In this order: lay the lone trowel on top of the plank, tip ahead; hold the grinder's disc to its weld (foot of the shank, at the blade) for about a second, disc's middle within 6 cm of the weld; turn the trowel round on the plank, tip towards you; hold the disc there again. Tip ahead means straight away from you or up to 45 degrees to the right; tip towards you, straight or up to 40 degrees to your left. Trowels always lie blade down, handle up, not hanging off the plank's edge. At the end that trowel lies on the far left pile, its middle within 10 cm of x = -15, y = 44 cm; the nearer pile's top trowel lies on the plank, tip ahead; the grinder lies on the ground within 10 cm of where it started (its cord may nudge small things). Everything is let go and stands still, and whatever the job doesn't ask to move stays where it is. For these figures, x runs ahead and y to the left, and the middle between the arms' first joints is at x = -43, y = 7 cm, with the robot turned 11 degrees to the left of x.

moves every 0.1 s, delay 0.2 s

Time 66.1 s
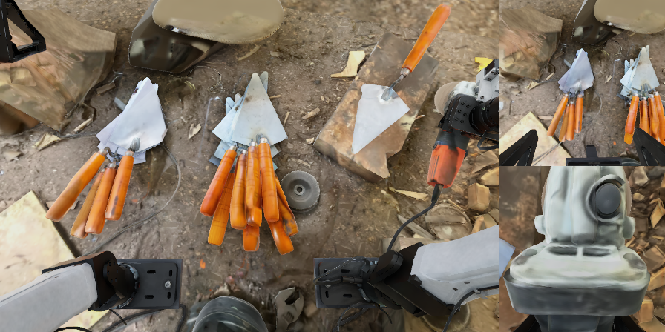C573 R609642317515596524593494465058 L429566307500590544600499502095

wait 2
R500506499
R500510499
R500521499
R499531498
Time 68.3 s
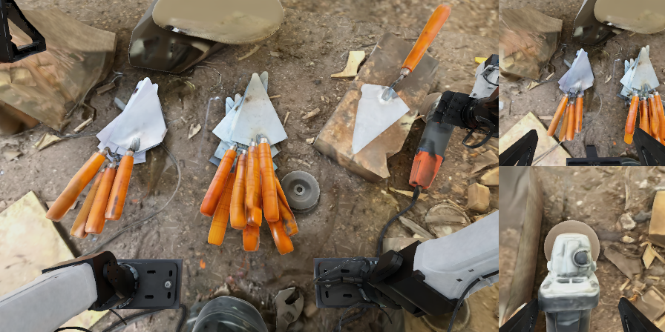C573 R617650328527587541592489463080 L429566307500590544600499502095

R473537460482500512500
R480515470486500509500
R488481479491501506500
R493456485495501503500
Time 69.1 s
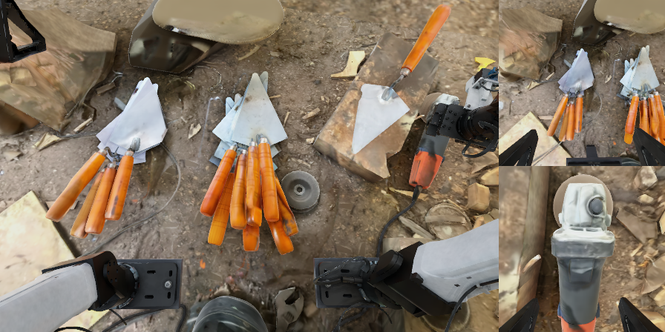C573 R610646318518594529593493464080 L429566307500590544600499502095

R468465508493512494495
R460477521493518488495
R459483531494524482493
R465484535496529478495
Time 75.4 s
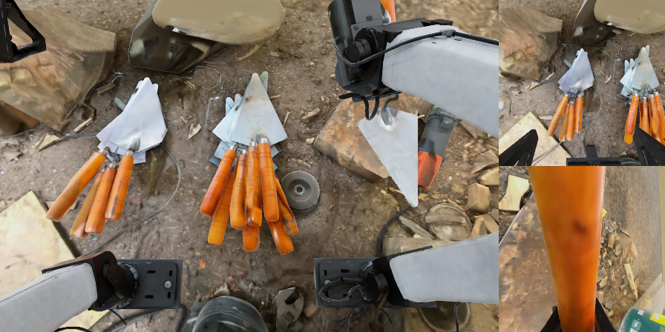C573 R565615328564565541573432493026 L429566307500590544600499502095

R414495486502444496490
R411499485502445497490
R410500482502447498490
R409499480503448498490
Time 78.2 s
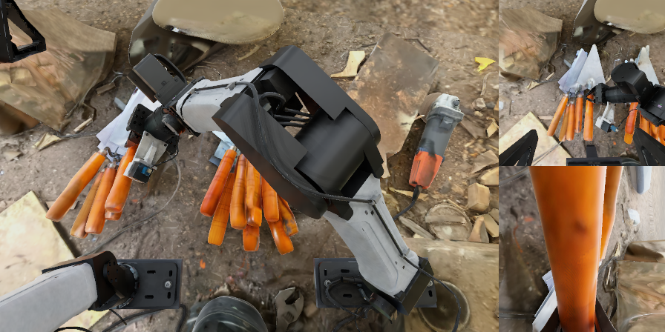C573 R433643306426565484433430526026 L429566307500590544600499502095

R493500498499496505490
R496498498500497504490
R496496499500498503490
R498497500
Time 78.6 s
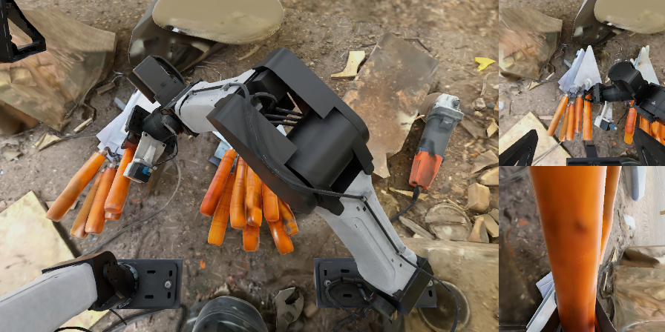C573 R431644305423561480436427524026 L429566307500590544600499502095

hold
hold
R501502500
R501502500
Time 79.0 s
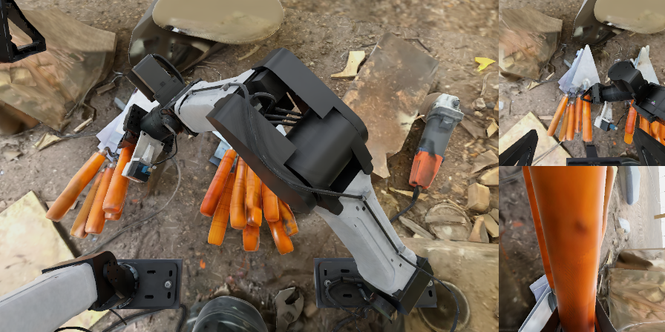C573 R429643305422559479438425523026 L429566307500590544600499502095

R501502500
R501502500
R501502500
R501502500
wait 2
R501503502501502499490
R501505504501503500490
R501510507502506501490
R501515510503508502490
R502521507503507501490
R502525505502506500490
R502522504501504500490
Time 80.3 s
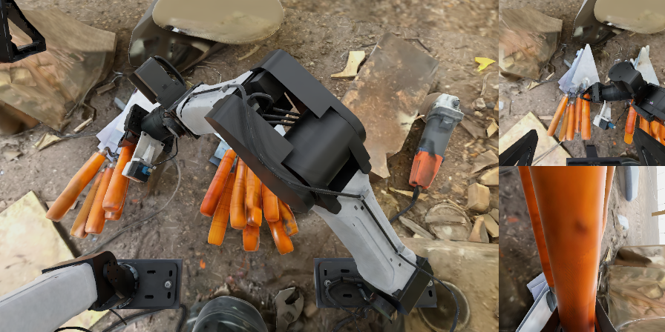C573 R429645306420558482440424523026 L429566307500590544600499502095

R502517503501503500490
R502510502
R501504502
R502504502501502500515
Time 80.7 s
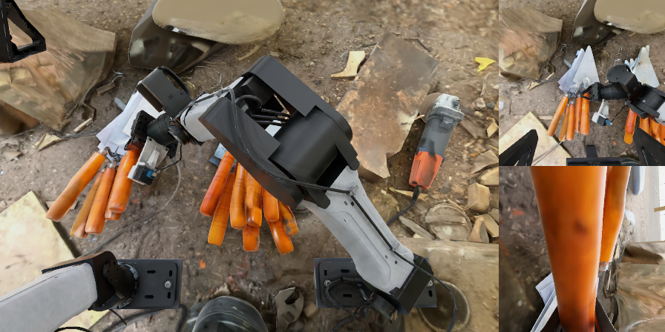C573 R429651307420558484440424524026 L429566307500590544600499502095

R502504501501502499515
R502504501501502499514
R504506499499502498500
R505507500499503498500
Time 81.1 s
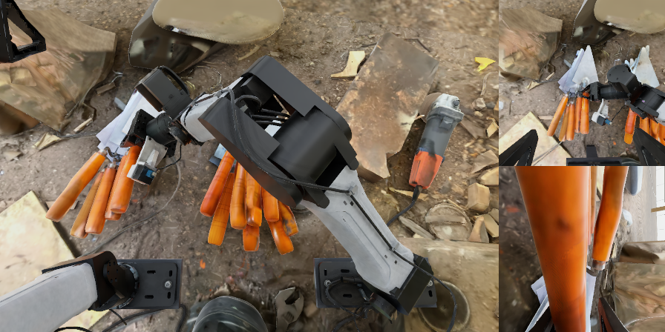C573 R428650307419557485441422523040 L429566307500590544600499502095

R505507499499502498500
R510502499498502497505
R516498499498501497505
R529486500497503496513
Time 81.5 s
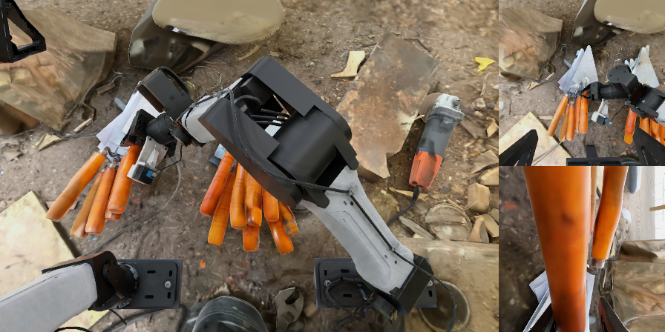C573 R429650308419557487442422522041 L429566307500590544600499502095

R539470504498505496511
R546453503497515491511
R549446500495525485505
R551448492488538477500
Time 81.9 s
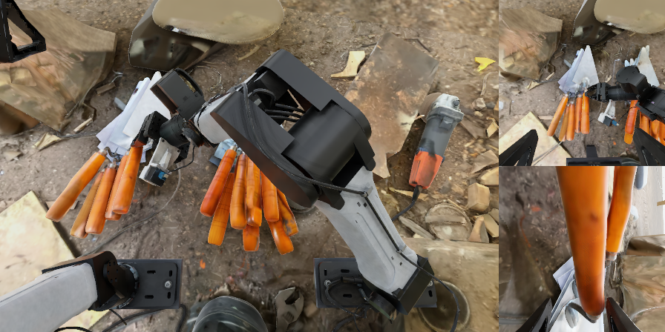C573 R438649308421560489439425528056 L429566307500590544600499502095

R554455487481548471500
R558463482473555468500
R566471479467559466500
R572479481462561468500
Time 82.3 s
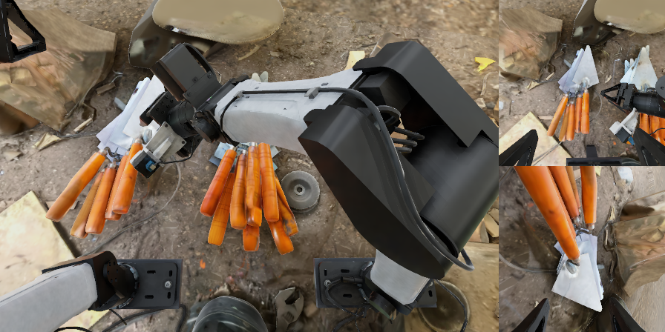C573 R451628308431572510443438553060 L429566307500590544600499502095

R574480482460561471500
R574491482456560476500
R573499484454559481500
R571506487453557488493
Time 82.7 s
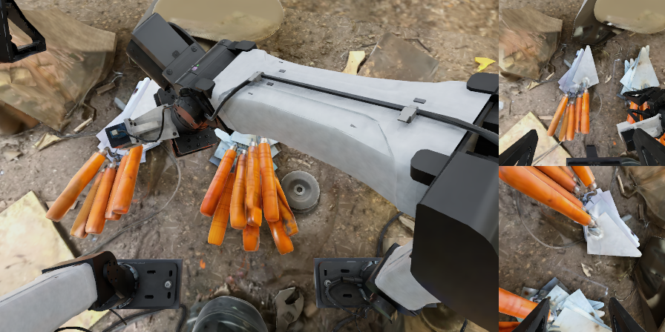C573 R465619305459590514473474593060 L429566307500590544600499502095

R563510485452555494493
R555511483452552503493
R548512482452550509500
R545513481454548517495
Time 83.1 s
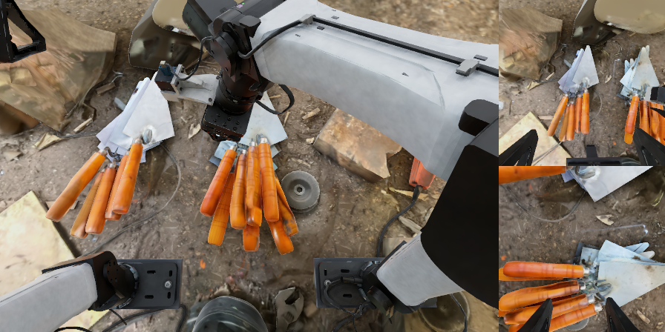C573 R486619307469595497530513594053 L429566307500590544600499502095

R539509483458547523500
R533505487465546530495
R528498494473545534500
R520498499482541536500
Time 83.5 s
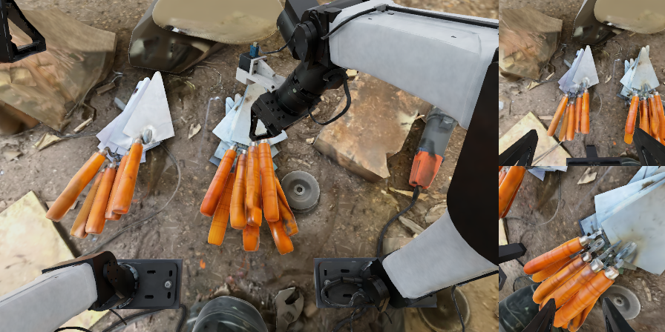C573 R504627306450584480568552552047 L429566307500590544600499502095

R515500503489537536500
R509507503495531534500
R506510505500527531500
R502506509503520525500
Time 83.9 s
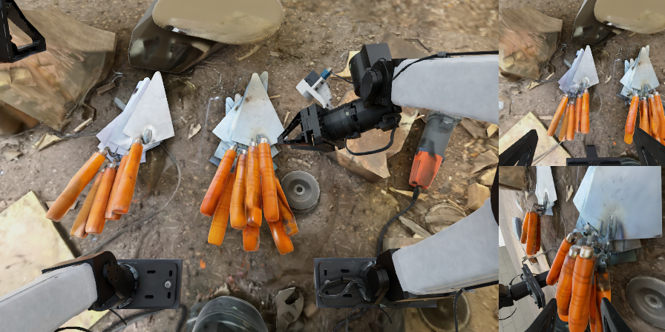C573 R516633303422562495562578504045 L429566307500590544600499502095

R500503511504514520500
R498496512505507514500
R498493508504503509500
R497492504502501506500
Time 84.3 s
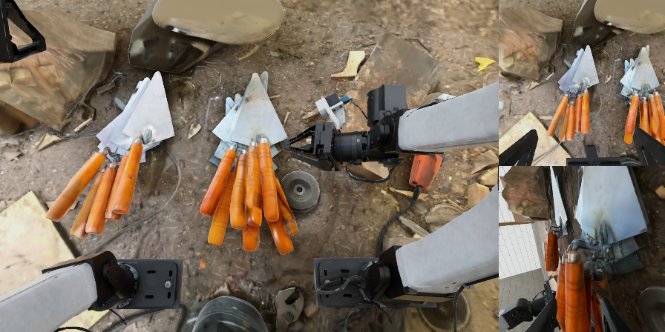C573 R517639303412545514544589492045 L429566307500590544600499502095

R497495498500500505500
R497496495498499504500
R497497494498499504500
R498498495498499503500
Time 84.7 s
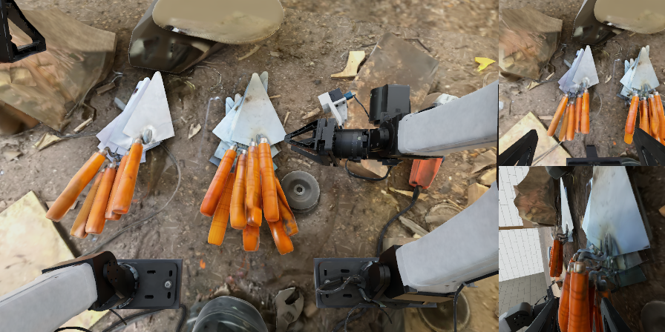C573 R517638306411541518541591495045 L429566307500590544600499502095

R499499495498499502500
R499500496
R500501497
R500501498
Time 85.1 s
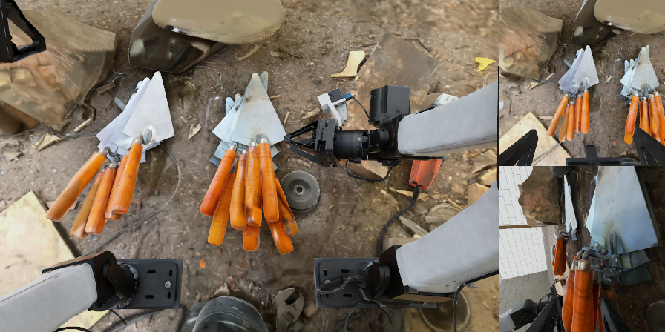C573 R517637305409539517538592494045 L429566307500590544600499502095

hold
hold
hold
hold
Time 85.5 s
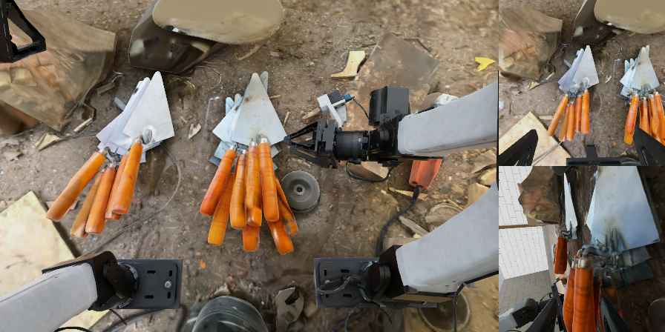C573 R517637305409539516538592493045 L429566307500590544600499502095

R497503500499499500500
R493505500498497500500
R484508500498494500500
R476508502498491500500
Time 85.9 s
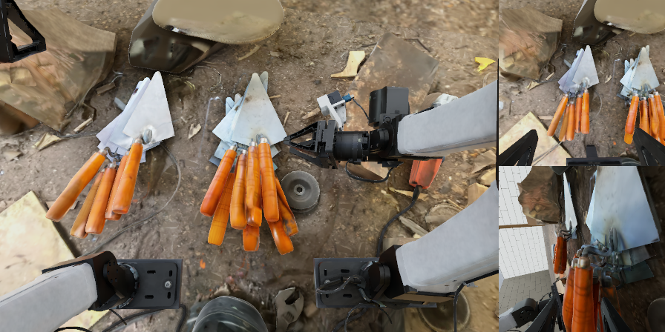C573 R517637304409539516538592493045 L429566307500590544600499502095

R474507504499490500500
R478506506499492501500
R483504506500494501500
R485503505500495501500
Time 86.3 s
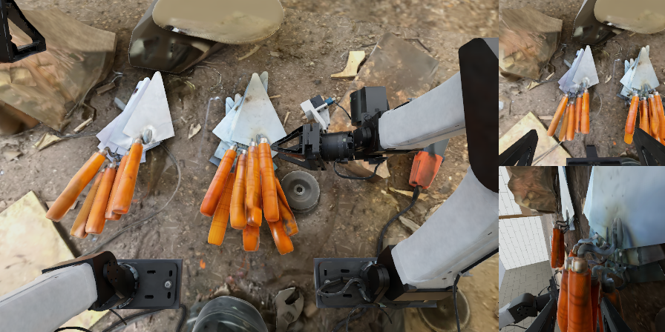C573 R510641303408539505539592492045 L429566307500590544600499502095

R485501505500495501500
R485501506500496501500
R488500505500497501500
R491500504
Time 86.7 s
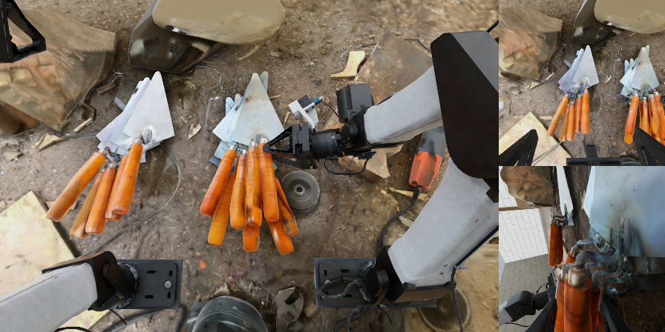C573 R506643303408539499539592493045 L429566307500590544600499502095

R493499504
R493499503
R494499503
R494500503
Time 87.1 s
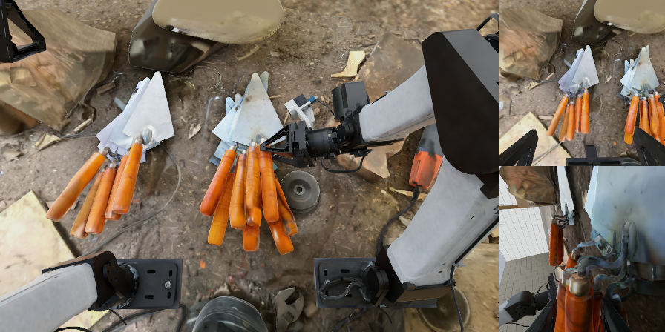C573 R505643303408538498538592493045 L429566307500590544600499502095

R494500502
R494500502
R496500501500498499460
R499500503500500499460
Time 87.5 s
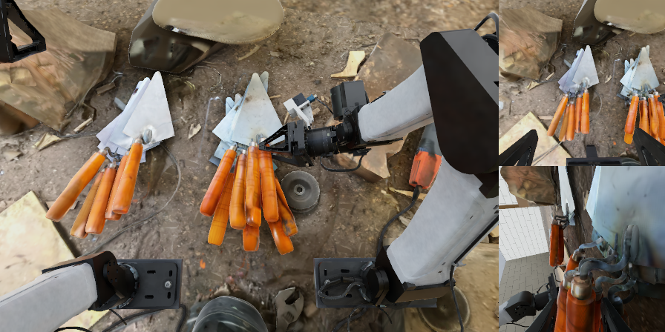C573 R504643304407538498538592494045 L429566307500590544600499502095

R501499504500500500473
R501499503500500500473
R501499502500500500473
R503494501
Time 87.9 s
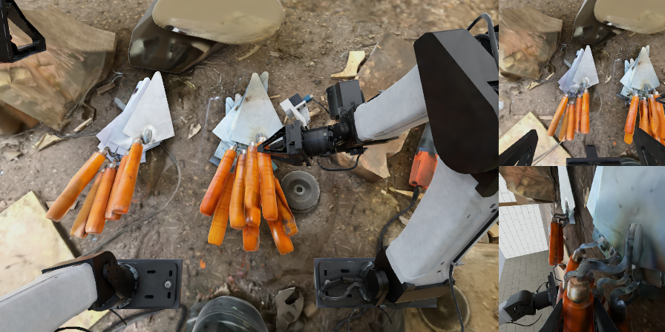C573 R503643303408538496538592494028 L429566307500590544600499502095

R504489500
R506476499
R508464498
R514454500501502501490
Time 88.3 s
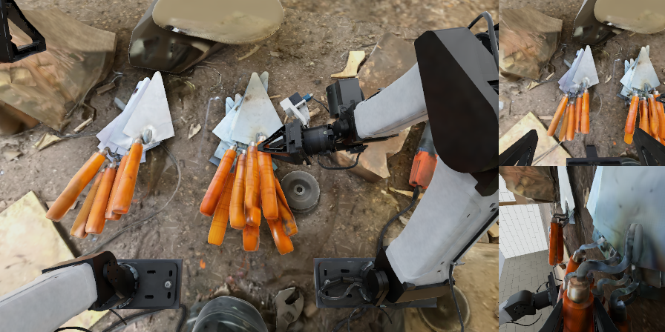C573 R503643304408539495539592494028 L429566307500590544600499502095

R518450503504503502490
R531457510506507503490
R543466513505511503490
R555477516505515504490
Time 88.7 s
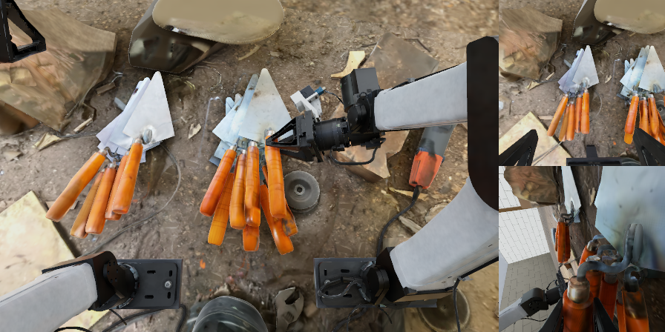C573 R508633304408540498540591488028 L429566307500590544600499502095

R560482517505517504490
R561483518507518504490
R561485519507518504490
R561488519507518504490
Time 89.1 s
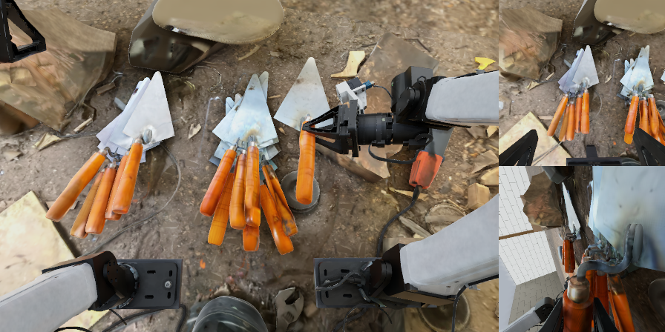C573 R527629310410540517537591479028 L429566307500590544600499502095

R561489520506518505490
R558490520506517505490
R556490521507516505490
R547495520507512504490
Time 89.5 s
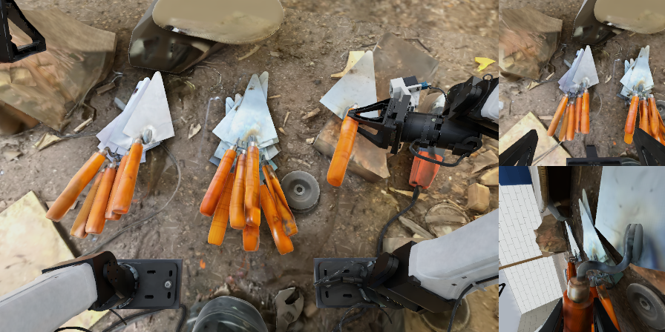C573 R549629317417540538531591472028 L429566307500590544600499502095

R539499520507508504490
R525500516507504504490
R515498512507501504490
R505492507507500504490
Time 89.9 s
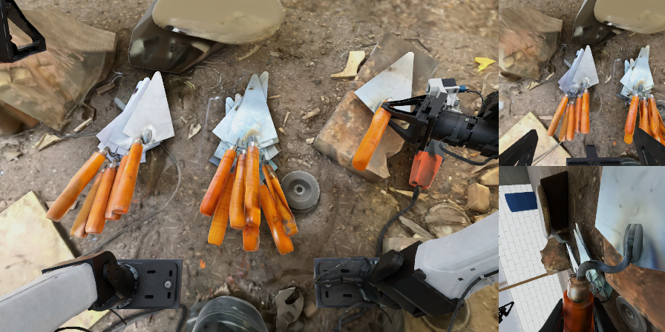C573 R567632323423540550526591468028 L429566307500590544600499502095

R501488505507500504490
R499486504508500503490
R499486504508500503490
R500486505508500503490
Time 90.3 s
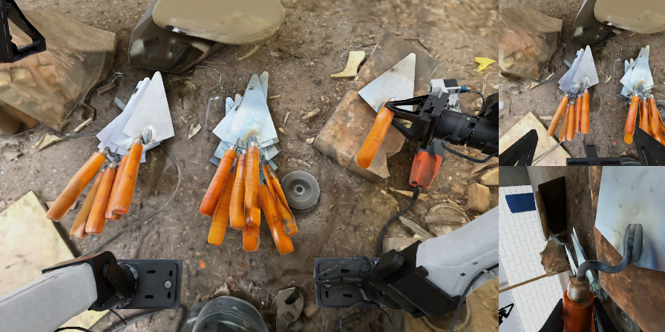C573 R569634324423539550526591468028 L429566307500590544600499502095

R499486505507500503490
R500487505506501503490
R500489504505501503490
R500492502504501502490
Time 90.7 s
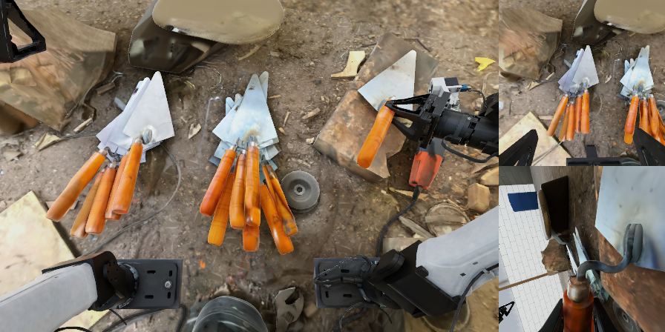C573 R568633324422537550525592471028 L429566307500590544600499502095

R501494501
R501497501
R501498500
hold
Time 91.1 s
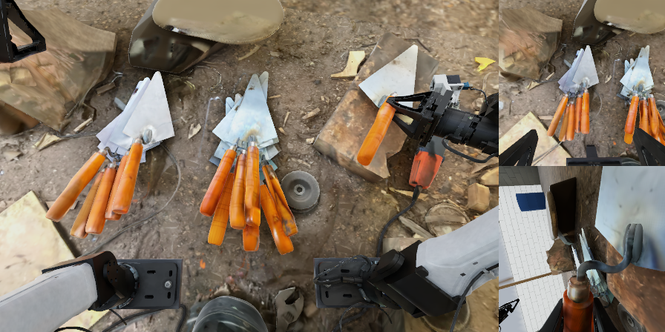C573 R568631325421533552522594474028 L429566307500590544600499502095

hold
R500501498
R500503497
R499508494501499499490
R498513492502499500490
R497520492
R495526493
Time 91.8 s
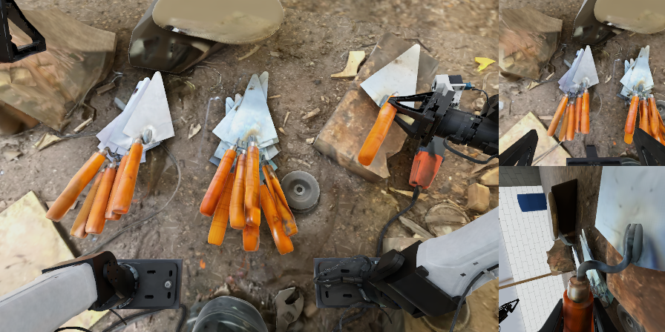C573 R569631325422533553523594475028 L429566307500590544600499502095

R495527494
R495525495
R496518496
R496514496
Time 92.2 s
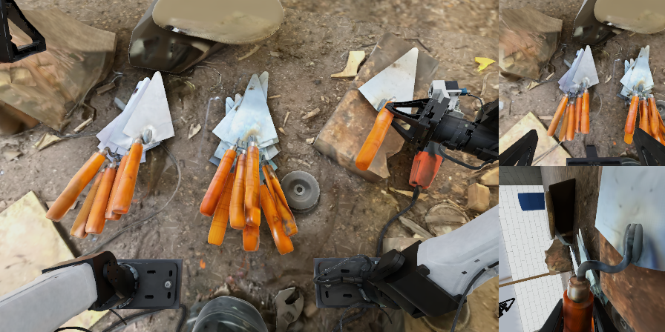C573 R569635324422532553523595477028 L429566307500590544600499502095

R496511496499500501535
R496511495498500501535
R495511495497500502528
R495513493495499501500
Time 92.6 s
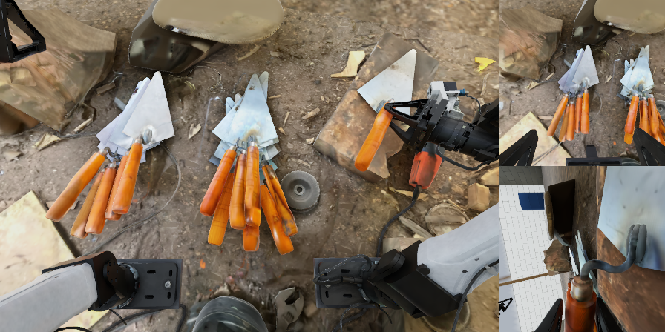C573 R569636324422531554523595479047 L429566307500590544600499502095

R495515492494499500500
R496514493494499500500
R503510489494499500500
R512503487495499499500
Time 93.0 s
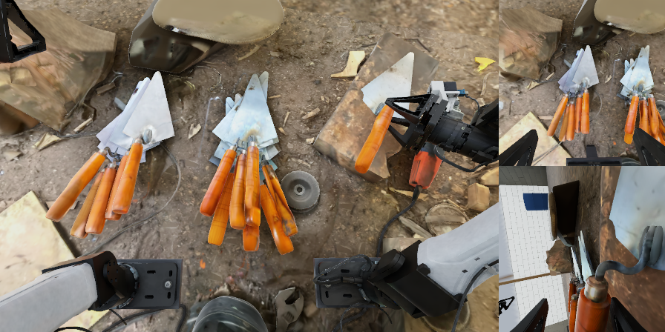C573 R569636324422529555522596481062 L429566307500590544600499502095

R526490480496500497500
R536478474496500496500
R533465471493500494500
R524455471490500492500
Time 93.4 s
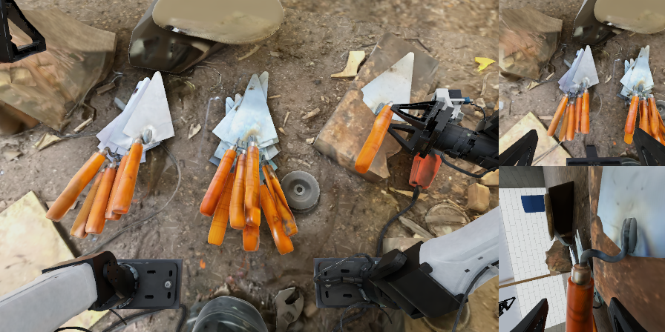C573 R574637321423531556522595478062 L429566307500590544600499502095

R510455477490498492500
R505457485492498491500
R502473490493498494500
R500486492494499498500
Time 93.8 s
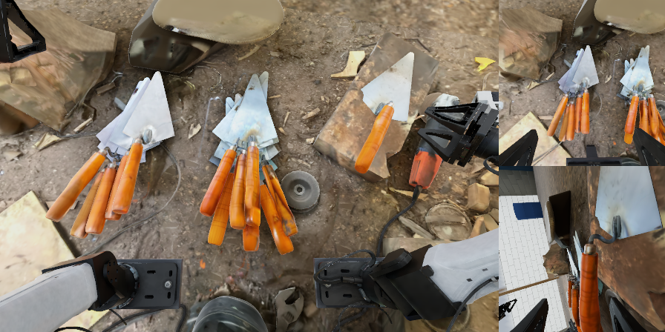C573 R583626314428539557528592472062 L429566307500590544600499502095

R500493495495499499500
R501493496496499499500
R501493497497500499500
R502493498497500499500
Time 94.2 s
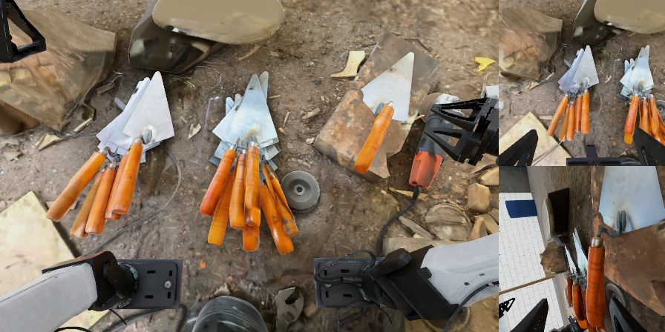C573 R583623313428542555530590470062 L429566307500590544600499502095

R502493499
R502493499
R501495500
R500498500
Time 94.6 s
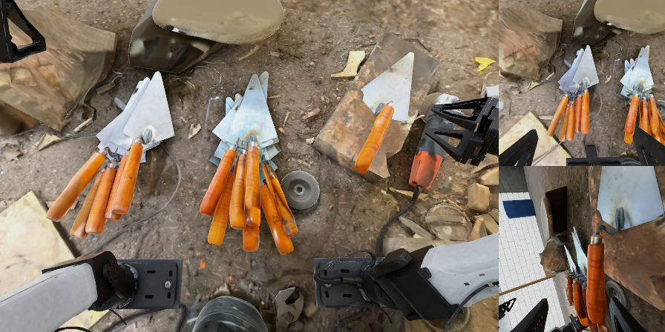C573 R583622312428544553530590467062 L429566307500590544600499502095

hold
hold
hold
hold
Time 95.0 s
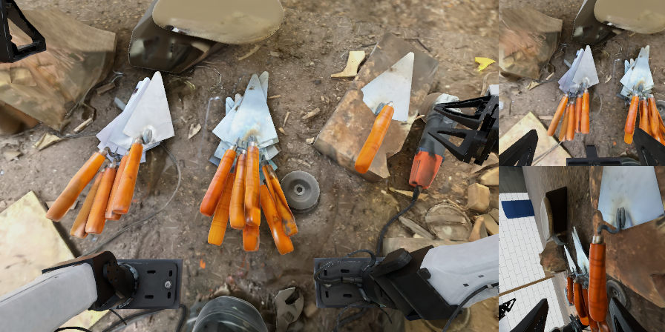C573 R583621312428545553531589467062 L429566307500590544600499502095

hold
hold
hold
hold
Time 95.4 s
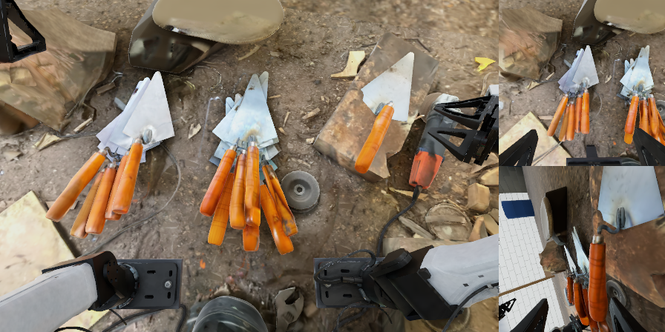C573 R583621312428545553531589467062 L429566307500590544600499502095

hold
hold
hold
hold
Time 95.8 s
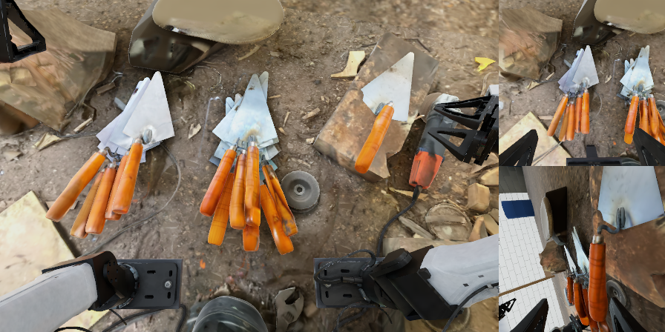C573 R583621312428545553531589467062 L429566307500590544600499502095

hold
hold
hold
hold
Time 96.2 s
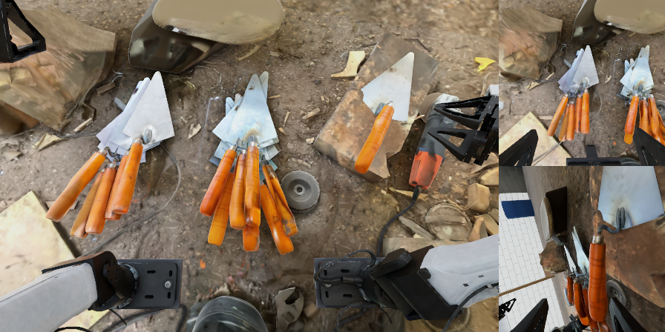C573 R583621312428545553531589467062 L429566307500590544600499502095

done
